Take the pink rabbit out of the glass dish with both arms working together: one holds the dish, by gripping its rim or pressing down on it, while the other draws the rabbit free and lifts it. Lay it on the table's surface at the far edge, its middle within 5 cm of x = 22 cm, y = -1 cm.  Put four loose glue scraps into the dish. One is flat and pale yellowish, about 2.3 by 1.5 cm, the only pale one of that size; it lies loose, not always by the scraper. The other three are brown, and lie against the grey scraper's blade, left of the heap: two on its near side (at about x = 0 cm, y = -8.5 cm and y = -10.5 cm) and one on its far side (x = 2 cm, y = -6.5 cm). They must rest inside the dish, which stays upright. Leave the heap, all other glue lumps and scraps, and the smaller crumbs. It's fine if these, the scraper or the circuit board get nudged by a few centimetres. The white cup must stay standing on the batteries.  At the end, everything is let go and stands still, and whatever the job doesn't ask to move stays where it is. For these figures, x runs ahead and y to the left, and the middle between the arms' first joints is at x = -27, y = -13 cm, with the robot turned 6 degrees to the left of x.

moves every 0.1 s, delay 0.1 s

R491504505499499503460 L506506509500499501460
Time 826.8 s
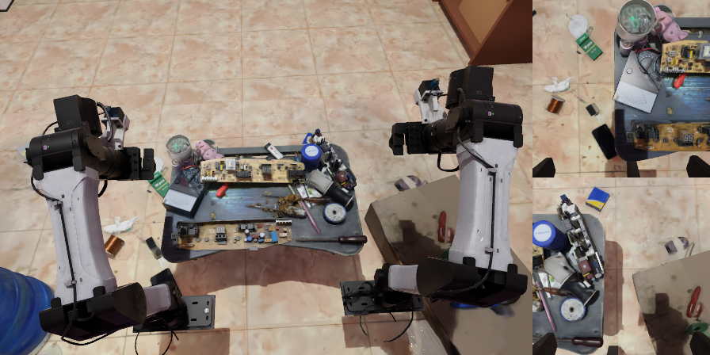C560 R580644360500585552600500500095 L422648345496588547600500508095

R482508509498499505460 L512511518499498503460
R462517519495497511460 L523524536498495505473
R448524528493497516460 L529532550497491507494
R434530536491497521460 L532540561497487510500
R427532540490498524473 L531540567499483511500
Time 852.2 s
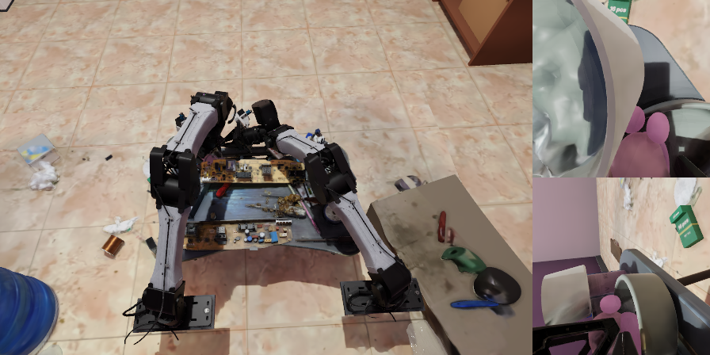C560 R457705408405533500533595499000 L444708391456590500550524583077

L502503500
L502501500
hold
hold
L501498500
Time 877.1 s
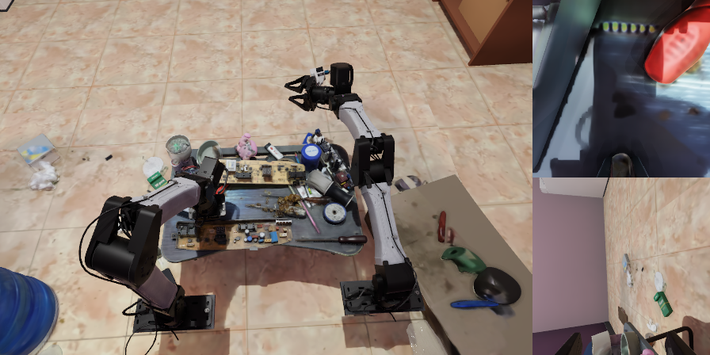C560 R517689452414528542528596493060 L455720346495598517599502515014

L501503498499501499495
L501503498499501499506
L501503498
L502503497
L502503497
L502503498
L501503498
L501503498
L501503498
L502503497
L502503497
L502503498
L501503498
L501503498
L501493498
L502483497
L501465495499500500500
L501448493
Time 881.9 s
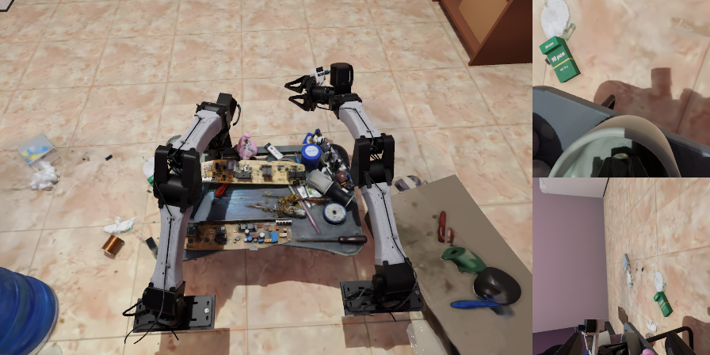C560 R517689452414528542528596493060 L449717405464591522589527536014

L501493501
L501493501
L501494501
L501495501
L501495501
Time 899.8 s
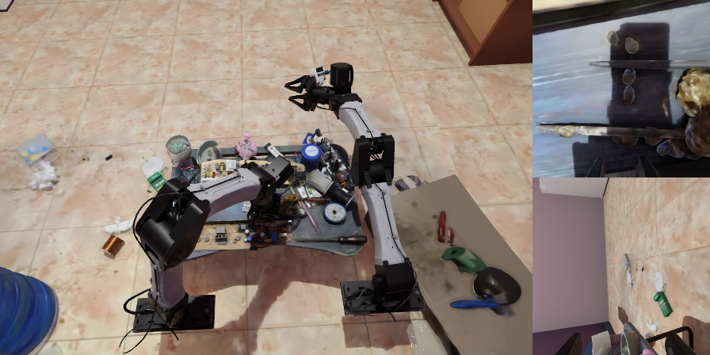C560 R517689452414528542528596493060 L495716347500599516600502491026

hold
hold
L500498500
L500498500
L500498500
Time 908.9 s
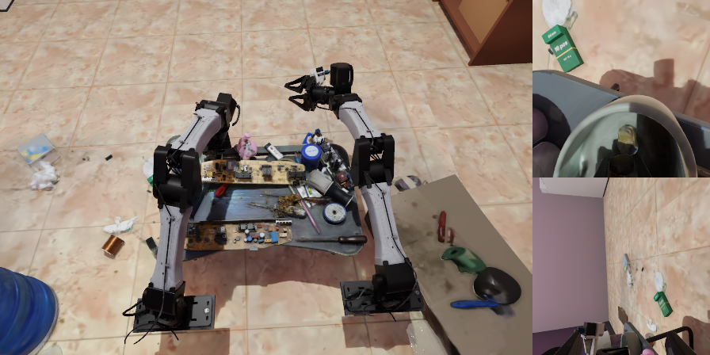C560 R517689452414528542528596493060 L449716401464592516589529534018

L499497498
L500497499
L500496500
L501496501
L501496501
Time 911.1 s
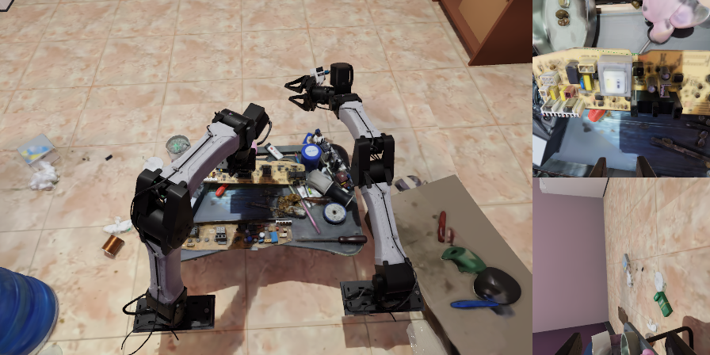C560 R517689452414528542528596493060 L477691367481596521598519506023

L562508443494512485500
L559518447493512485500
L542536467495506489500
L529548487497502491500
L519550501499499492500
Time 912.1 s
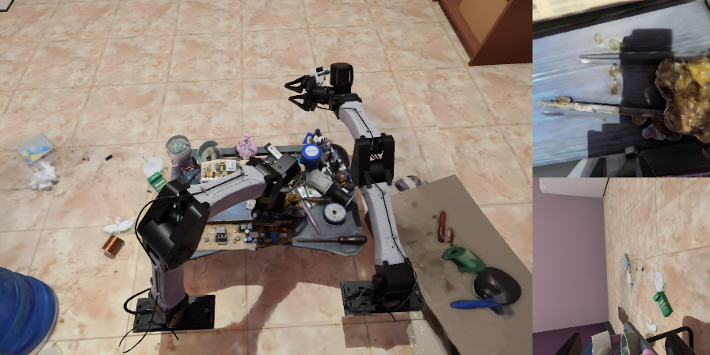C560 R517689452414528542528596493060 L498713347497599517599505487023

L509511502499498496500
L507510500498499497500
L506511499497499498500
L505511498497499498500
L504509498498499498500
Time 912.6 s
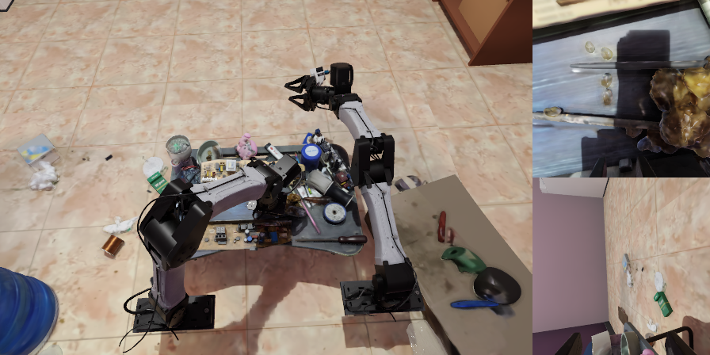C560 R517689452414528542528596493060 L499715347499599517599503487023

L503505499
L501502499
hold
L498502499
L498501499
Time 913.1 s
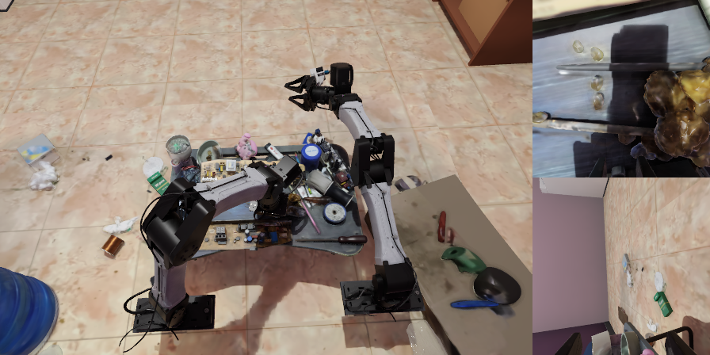C560 R517689452414528542528596493060 L500716347501599516599501488023

hold
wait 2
L499503500
L500506500
L500508500
L501509500
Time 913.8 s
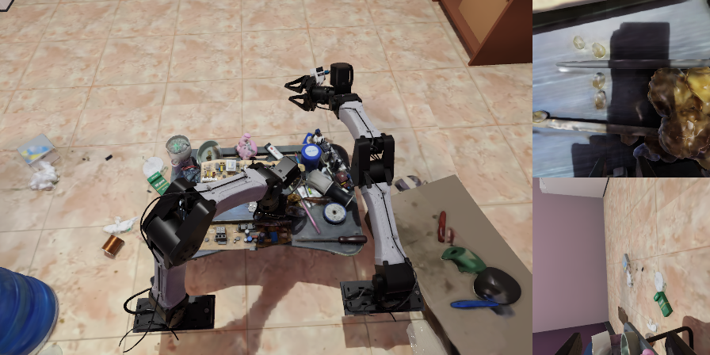C560 R517689452414528542528596493060 L500717347501599516599501488023

L501510500
L501508501
L501506501
L501506501
L501505501
L501505501
L501505501
L501505501
L501505501
L501505501
L501505501
L501505501
L501505501
L501505501
L501505501
L501502502
L502499503
L502500505
L503500508
L503502510
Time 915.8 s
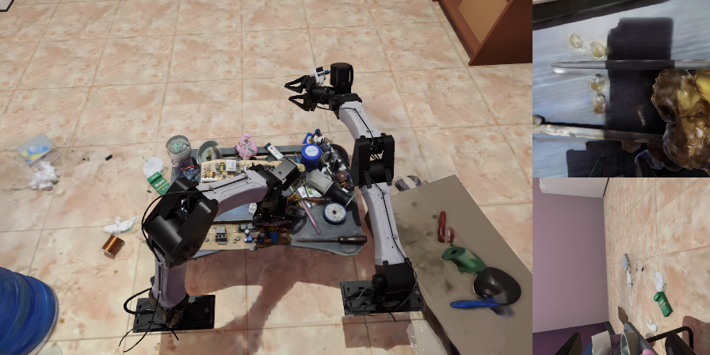C560 R517689452414528542528596493060 L499719347501599516599501488023

L503504512
L503504512
L504505513
L504505514
L504505514
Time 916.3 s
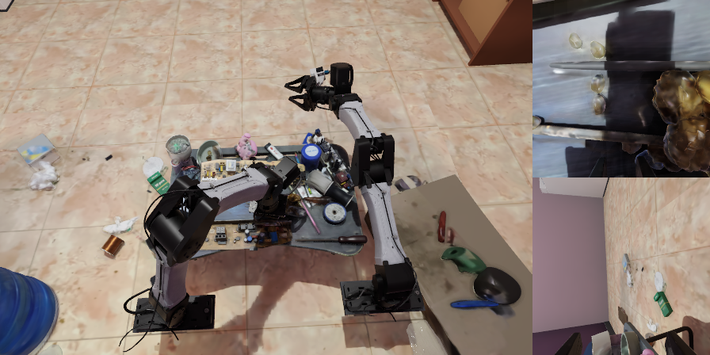C560 R517689452414528542528596493060 L499719347500599513599501489023

L504505514503500500500
L504505514503500500500
L504505514504500500500
L504505514504500499500
L504505513504500499500
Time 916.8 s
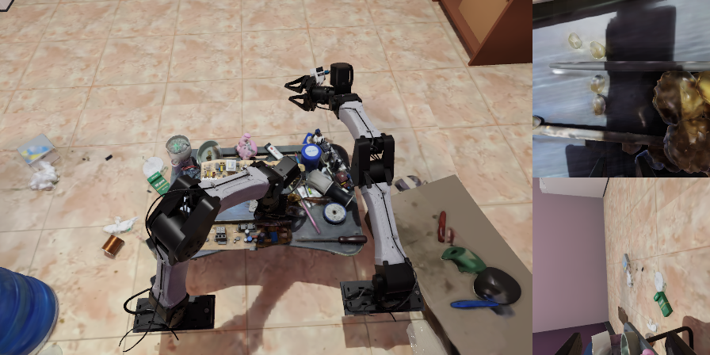C560 R517689452414528542528596493060 L499719347500599512599501489023

L504505514504500499500
L504505514504500499500
L504505513504500499500
L504505513504500500500
L504505514504500500500
L504505514504500500500
L504505514504500499500
L502498507505500499500
L500490501505500499500
L500489501505500499500
L500487502504500500500
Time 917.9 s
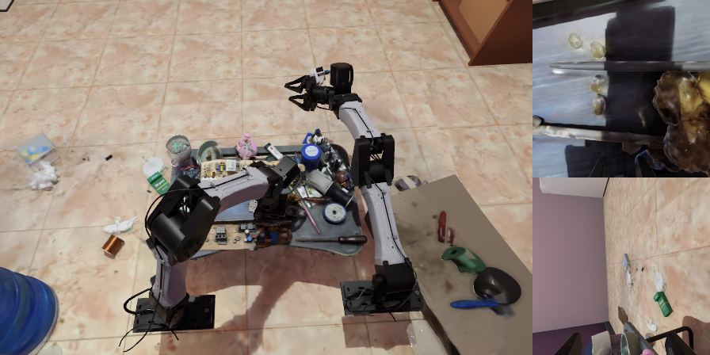C560 R517689452414528542528596493060 L499719347501599513599501489023

L500487502503500501500
L499488503503500501500
L500488504504500500500
L500488507504500500500
L500490507504500500500
L500491509503501501500
L501490508503501501500
L501490508503501501500
L501491508503501501500
L501491508503501501500
L501491508503501500500
L500492506
L500494503
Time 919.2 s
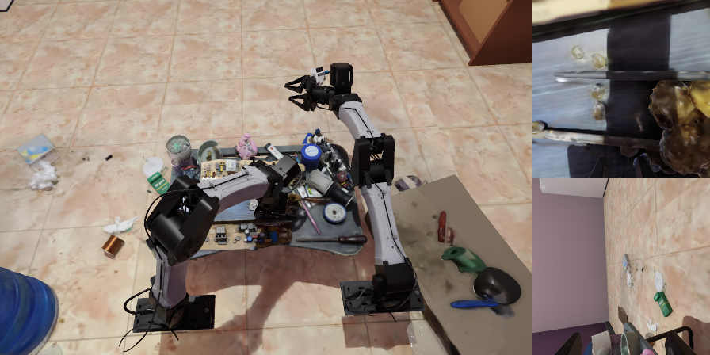C560 R517689452414528542528596493060 L500718349501599515599501489023

L500495500
L501495500
L500496499
L500496499
L500497498
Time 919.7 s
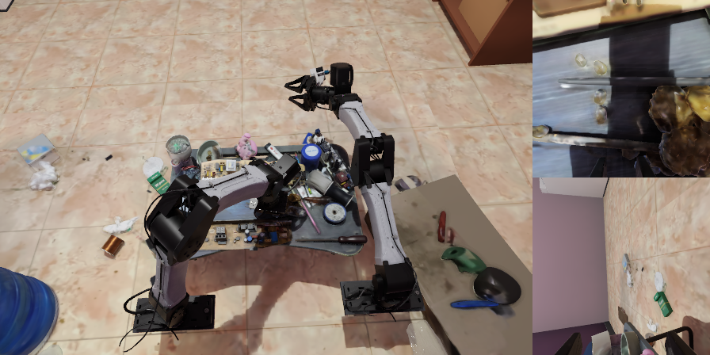C560 R517689452414528542528596493060 L500717349501599516599501488023

L500497499
L500497499
L500497499
L501497499
L501497500
hold
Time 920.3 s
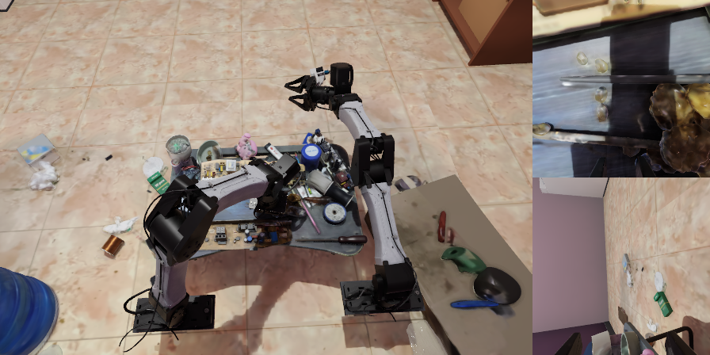C560 R517689452414528542528596493060 L500716349501599516599501488023

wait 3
L499504498
L498507497
L498510498
L499513498
L499511499
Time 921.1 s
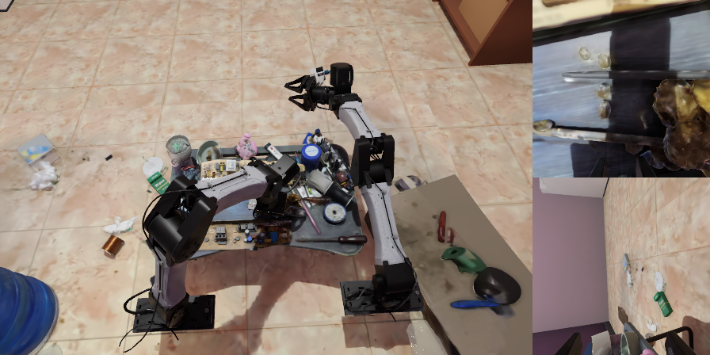C560 R517689452414528542528596493060 L499717348500599515599501488023

L498509499
L494509498
L492507498
L490506499
L488505499
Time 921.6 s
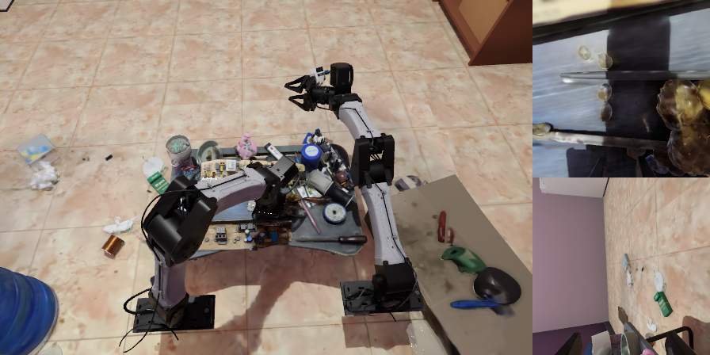C560 R517689452414528542528596493060 L498718348501599516599501488023

L490506499
L491506498
L492507499
L494506499
L496505499
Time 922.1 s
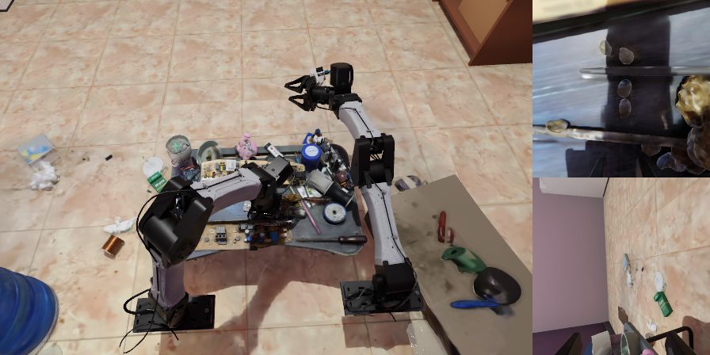C560 R517689452414528542528596493060 L495719348501599515599501488023

L498504499
L498504499
L498504499
L498504499
L498503499
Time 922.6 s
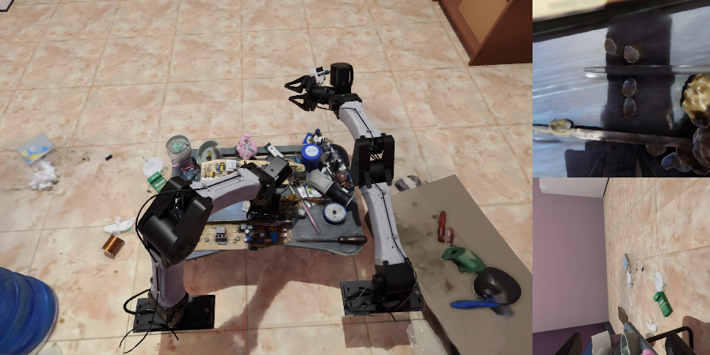C560 R517689452414528542528596493060 L495719348501599515599501488023

hold
hold
hold
hold
hold
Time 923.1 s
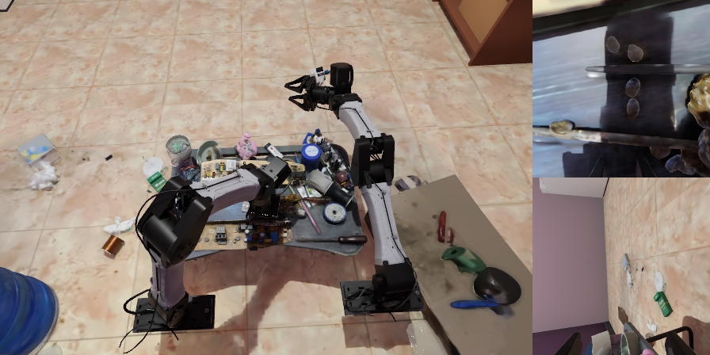C560 R517689452414528542528596493060 L494719348501599516599501488023

hold
L500495499
L500489499
L505489501498504501500
L510490502496508502500
L514494503495510502500
L513502501494510503500
L508511495492508504500
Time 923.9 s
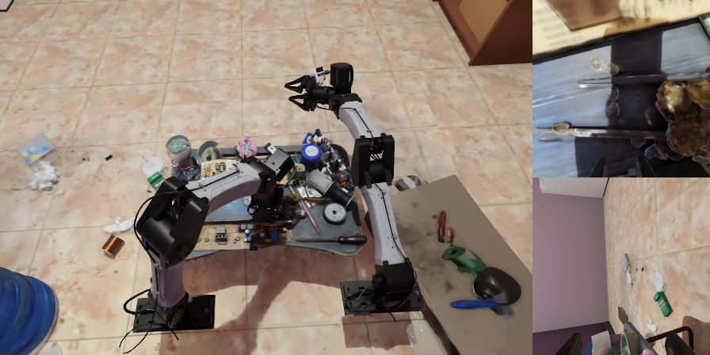C560 R517689452414528542528596493060 L498713351504599517598499482023

L503516493493505505500
L501516494495503504500
L502516496496502503500
L502518496496502503500
L502518496497502502500
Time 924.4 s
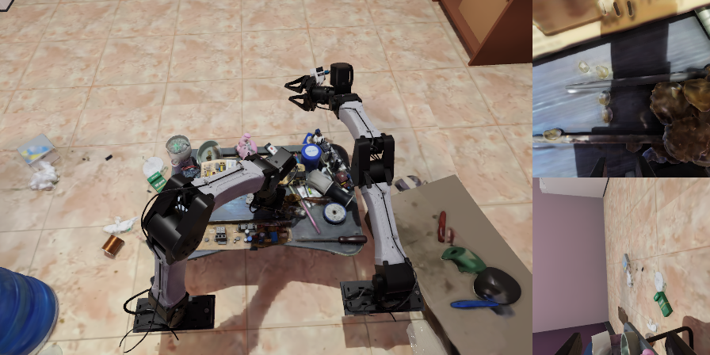C560 R517689452414528542528596493060 L498715350503599513598500478023

L502516497497501502500
L501514496497501502500
L501514496497501502500
L501514496497501503500
L501514496497501503500
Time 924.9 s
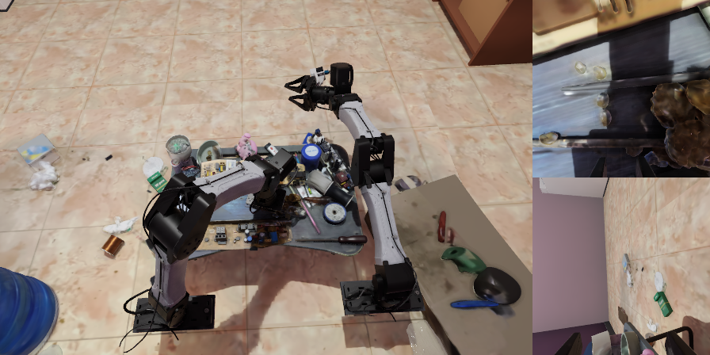C560 R517689452414528542528596493060 L498717350503599512598500478023

L500512496497501503500
L501506497
L501506498
L501505498
L501505498
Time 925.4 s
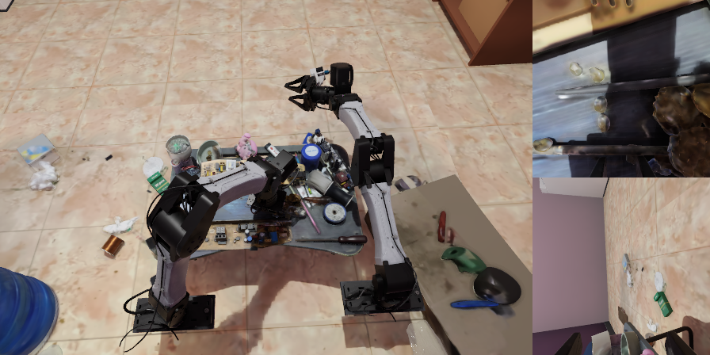C560 R517689452414528542528596493060 L499718350501599511597501477023

L500505497
L499505497
L499505497
L499505498
L499505497
L499505497
L498505497
L496504498
L493504498
L490504497
L488504497
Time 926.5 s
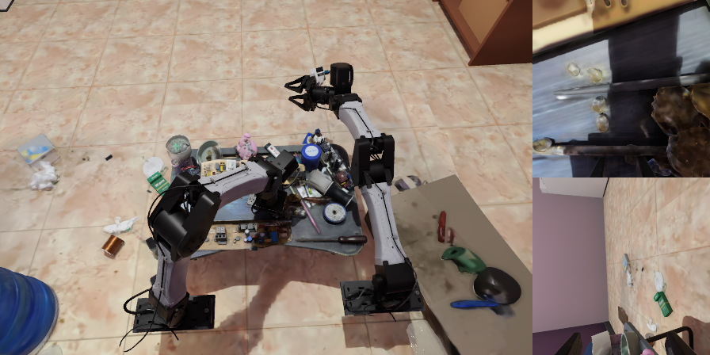C560 R517689452414528542528596493060 L499718350501599511597502476023

L486504496
L486504496
L485504496
L486504496
L486504496
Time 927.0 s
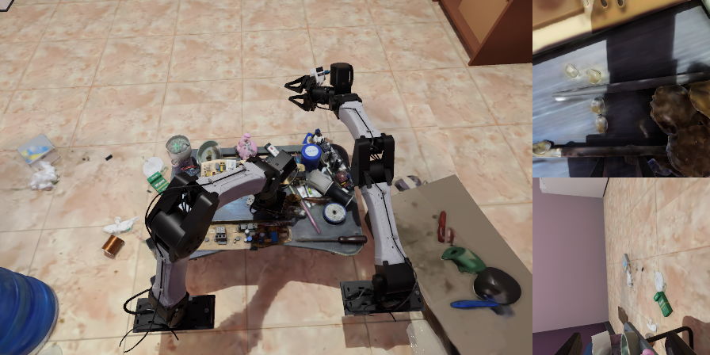C560 R517689452414528542528596493060 L499718350503599512597500475023

L486504496498498502500
L486504496498498502500
L486503496498498503500
L486503496498498503500
L486503496498498503500
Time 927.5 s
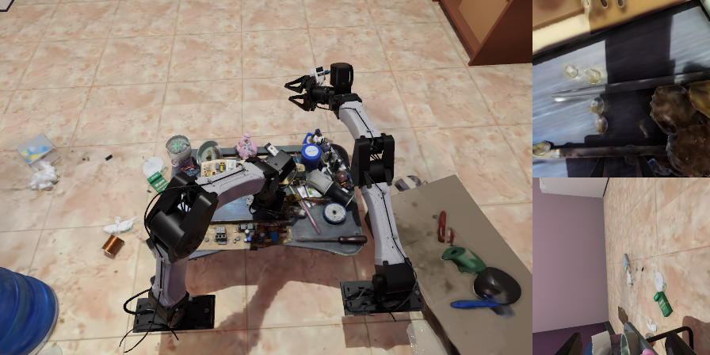C560 R517689452414528542528596493060 L499718350504599511597499475023

L486503496498498503500
L486503496498498503500
L486503496498498503500
L486503496498498503500
L486503496498498503500
L486503496498498503500
L486502495498498503500
L486500496498498503500
L486500496498498503500
L486499496498498503500
L486498496498498503500
L486498496498498503500
L486497496498498503500
L486497496498498503500
L486496496498498503500
L486496496498498503500
L486496496498498503500
L486496496498498503500
L486496496498498503500
L486496496498498503500
L486496496498498503500
L486496496498498503500
L486496495499499504500
L488496496499499504500
L492497497
L496498499
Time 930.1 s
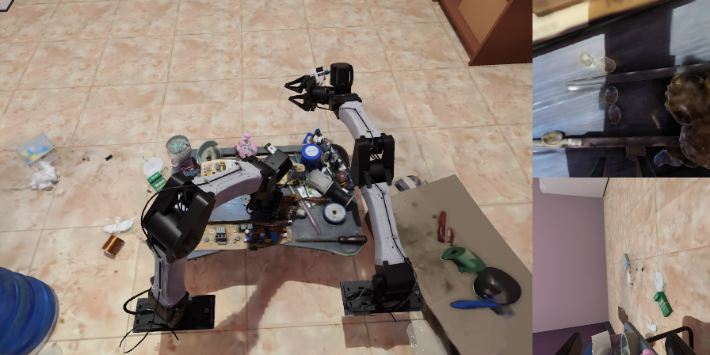C560 R517689452414528542528596493060 L495718349501600508597501477023

L500498502
L507497506503500497500
L512495509504501495500
L513495509504501495500
L512495509504501495500
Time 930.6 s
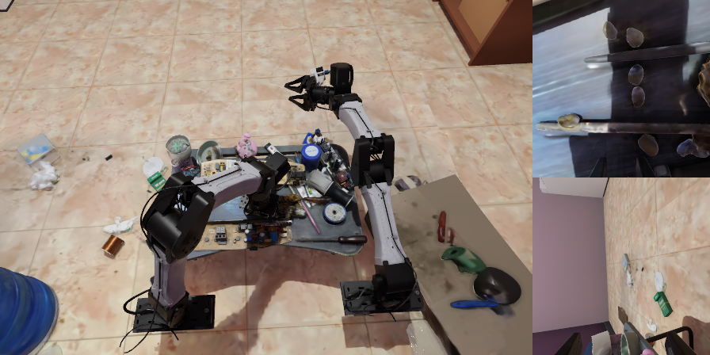C560 R517689452414528542528596493060 L492718347497600507597504477023

L511496507503500495500
L509496506503500496500
L507496503502500497500
L505496502
L503497501
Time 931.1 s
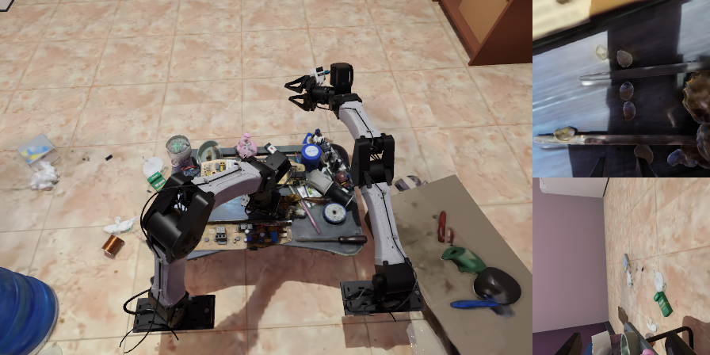C560 R517689452414528542528596493060 L494718349500599510597502477023

L502497500
L500498499
hold
hold
hold
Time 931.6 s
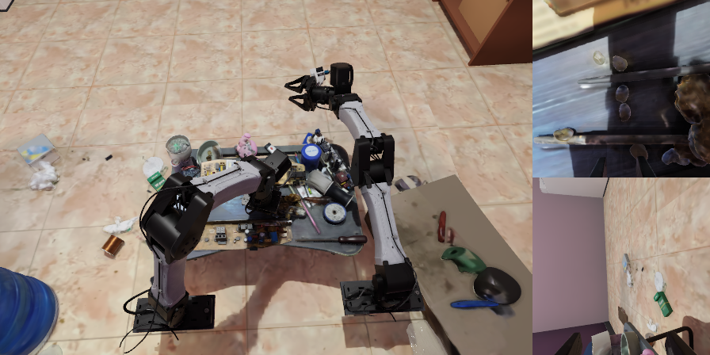C560 R517689452414528542528596493060 L495717350501599511597501477023

L499501498
L499501498
L499495499
L499489499
L499489499500496500500
L499491499501492500500
L500496498502487500500
L502501497503484500500
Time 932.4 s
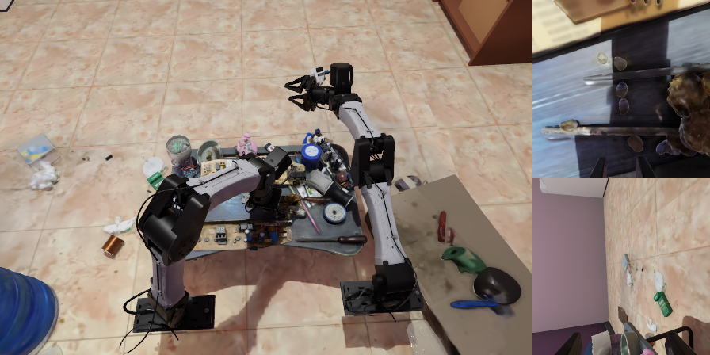C560 R517689452414528542528596493060 L495714350502599512598500482023

L504504496503484501500
L503506497504484501500
L500507498503488502500
L496507499502491502500
L495505500502495502500
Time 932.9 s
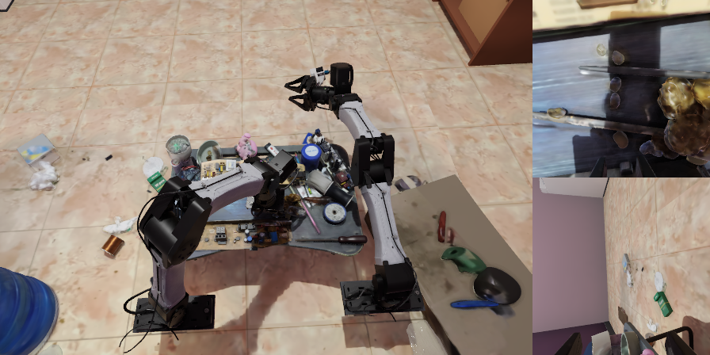C560 R517689452414528542528596493060 L498714349501599515600499497023

L494505500501497503500
L494505500501498503500
L495505500501499503500
L495505499
L497504499
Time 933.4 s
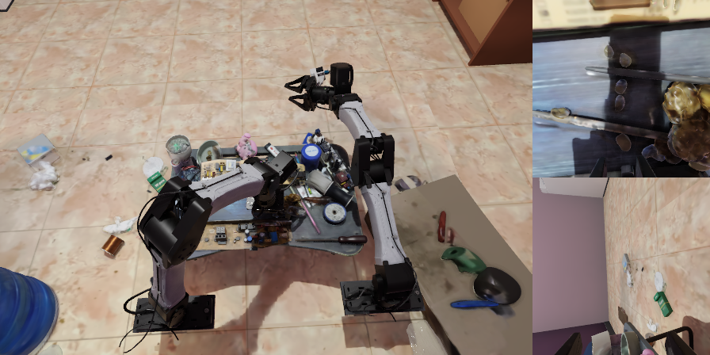C560 R517689452414528542528596493060 L497715349499599516600501499023

L499502499
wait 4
L502502500
L503504500
L503507500
L502510500
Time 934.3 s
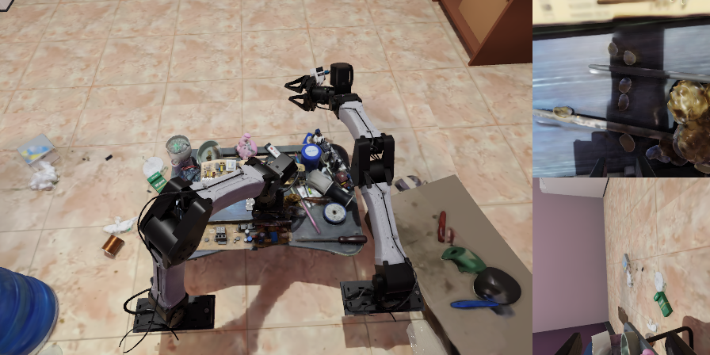C560 R517689452414528542528596493060 L497715348499599516600501499023

L501511500
L499513499
L499515499
L499515499
L499515499
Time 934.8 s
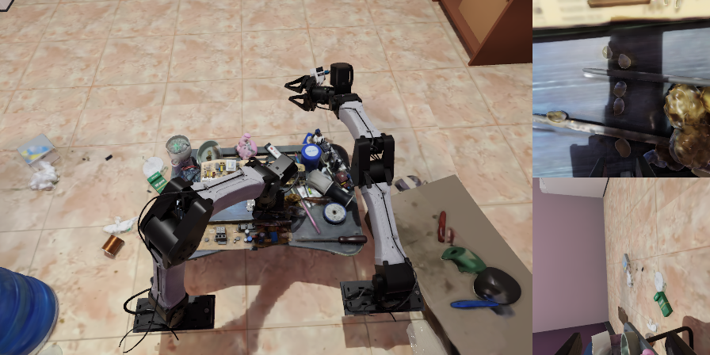C560 R517689452414528542528596493060 L498716349500598518600500499023

L499516498
L498515498
L498514498498499502500
L498512498
L498511498
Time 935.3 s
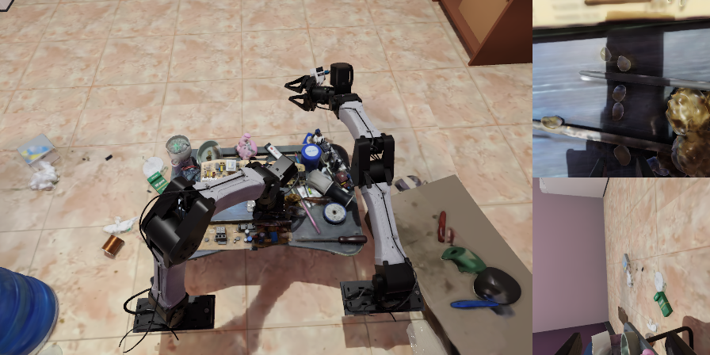C560 R517689452414528542528596493060 L498717349500598518600500499023

L498511498497500502500
L498511498497500502500
L498509498
L499504499
hold
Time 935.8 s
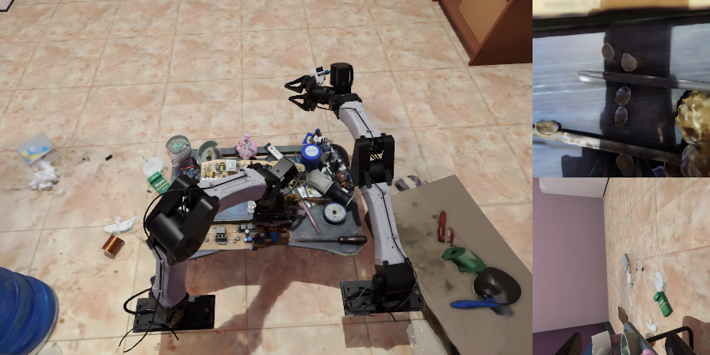C560 R517689452414528542528596493060 L498720349498599516600502500023

hold
L500500500500500500495
L500501500500500500495
L501501500500500500492
L500501500500500500492
L500500500500500500493
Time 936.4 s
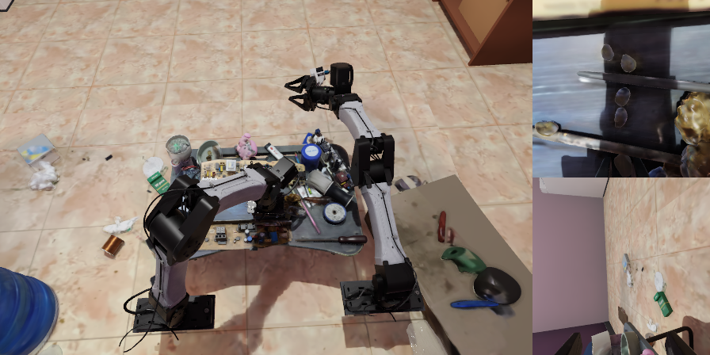C560 R517689452414528542528596493060 L498720349498599516600502500012

L500501499499500500495
L500500499499500500495
L500500499500500499495
L501500500500500499495
L501500500500500499506
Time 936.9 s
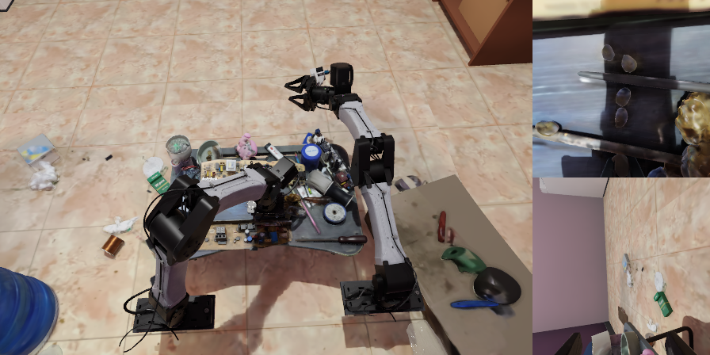C560 R517689452414528542528596493060 L498720349498599516600502500010

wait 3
L500490498
L500479496
L499459494500499501500
L499439491501498502500
L493417497503495504500
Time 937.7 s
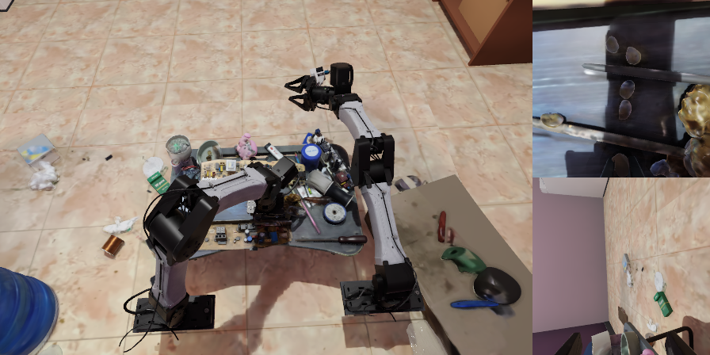C560 R517689452414528542528596493060 L497716347496599514600504500010

L483406502505493506500
L459426523506489511500
L438451538506487515500
L423475553506485518500
L422487560506487518500
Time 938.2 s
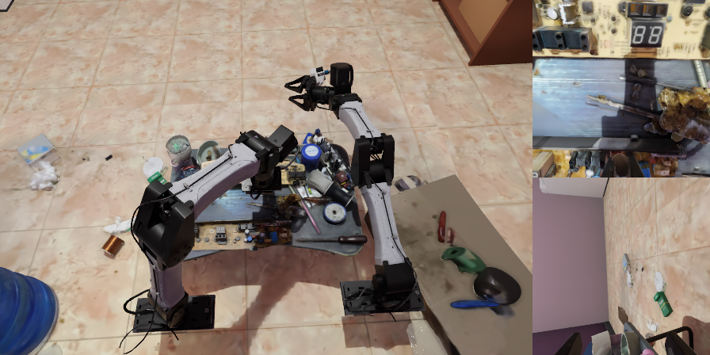C560 R517689452414528542528596493060 L491692356491597520599507512010

L430493563506490518500
L435493564506492517500
L436490566507492517500
L435488566508492517500
L438492559506493516500
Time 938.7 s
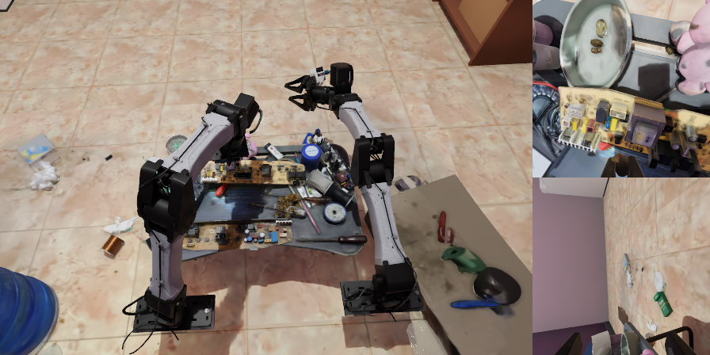C560 R517689452414528542528596493060 L462692385469592524592522534010

L443497552505493516500
L458512534499497513500
L472524520493500510500
L484531508491502508500
L489532504491502506500
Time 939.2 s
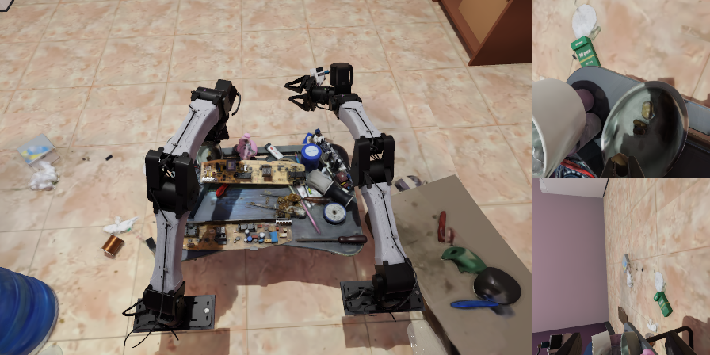C560 R517689452414528542528596493060 L448701399458589520586532539010

L492526501495502505500
L493521502498501504500
L493519503501501503500
L493520505502501503500
L494513505502501503500
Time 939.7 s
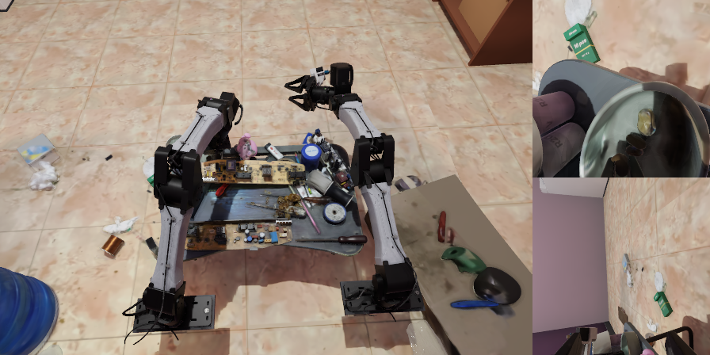C560 R517689452414528542528596493060 L448713398457589514586536536010

L494502508503501503500
L494497508503501503500
L494496505502501503500
L493496504501501503500
L493497502500501504500
